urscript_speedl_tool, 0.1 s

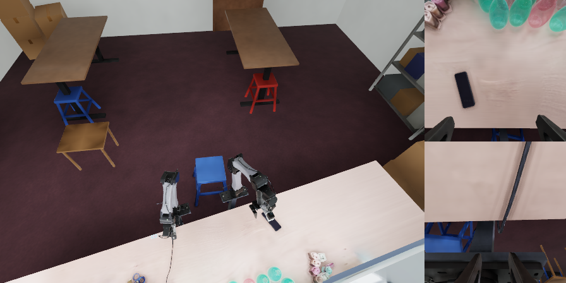R -275 1563 445, -2 98 18, -97 2 -26, 32. L 300 1287 418, 16 88 -45, -95 0 -32, 92. Camera 1597, 0 81 59, 100 0 0

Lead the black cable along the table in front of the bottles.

speedl(in_tool([0.017, 0.003, 0.054, -0.01, 0.04, 0.01]), a=5) # right
rq_move(167) # right
speedl(in_tool([0.000, 0.000, 0.000, 0.00, 0.00, 0.00]), a=5) # left
rq_move(0) # left
